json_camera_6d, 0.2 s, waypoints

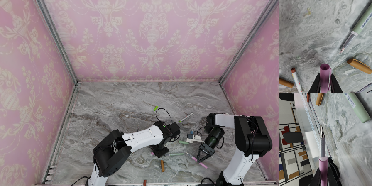R 306 346 787, -58 82 -4, 31 26 91, 10. L 91 317 833, -2 63 78, 52 67 -53, 16. Camera 891, 2 -63 -78
{"right": {"position": [0.306, 0.346, 0.787], "rotation": [-0.755, -0.516, 0.404, 0.310, 0.262, 0.914], "gripper": 0.010}, "left": {"position": [0.091, 0.317, 0.833], "rotation": [0.853, -0.394, 0.342, 0.521, 0.671, -0.528], "gripper": 0.016}}

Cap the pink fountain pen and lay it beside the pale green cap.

{"right": {"position": [0.306, 0.346, 0.787], "rotation": [-0.755, -0.517, 0.404, 0.311, 0.261, 0.914], "gripper": 0.004}, "left": {"position": [0.071, 0.299, 0.818], "rotation": [0.946, -0.241, 0.218, 0.323, 0.776, -0.541], "gripper": 0.009}}
